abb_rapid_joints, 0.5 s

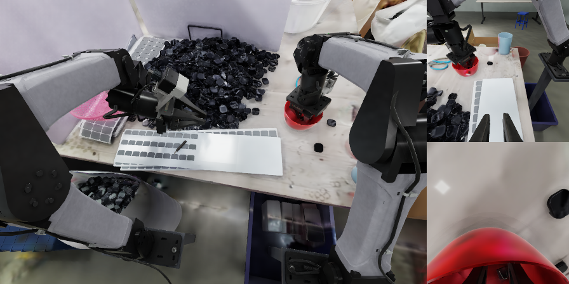R joints 9 131 105 -67 11 49, 425 -198 22, -4 -19 -98, -65 -74 17, 25. L joints 5 100 72 -77 72 107, 288 97 190, -1 -95 -31, -100 0 1, 17. Camera 56 5 553, 43 13 -90, 13 -99 -8
T_ROB_R: MoveAbsJ [8.5,130.9,105.1,-67.0,11.0,49.1], vmax, fine, tool0;
T_ROB_R: g_MoveTo 24.7;
T_ROB_L: MoveAbsJ [5.2,100.2,71.7,-77.3,72.1,107.0], vmax, fine, tool0;
T_ROB_L: g_MoveTo 16.7;

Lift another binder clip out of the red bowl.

T_ROB_R: MoveAbsJ [6.5,127.2,101.7,-63.5,6.8,-21.5], vmax, fine, tool0;
T_ROB_R: g_MoveTo 24.2;
T_ROB_L: g_MoveTo 16.6;
